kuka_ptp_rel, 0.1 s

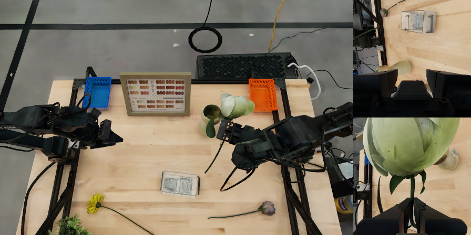R joints 21 83 95 -80 38 -64, -3 -152 327, 48 48 -73, -5 -82 -57, 3. L joints 1 47 51 -45 1 -89, -12 203 255, -4 -75 -66, 2 66 -75, 45. Camera -275 -10 1047, 40 2 -91, 1 -100 -1

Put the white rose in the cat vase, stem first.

R: PTP_REL {A1 -1.75, A2 0.21, A3 1.32, A4 0.25, A5 0.95, A6 -5.85}
R: GRIP(0.0)
L: GRIP(45.5)
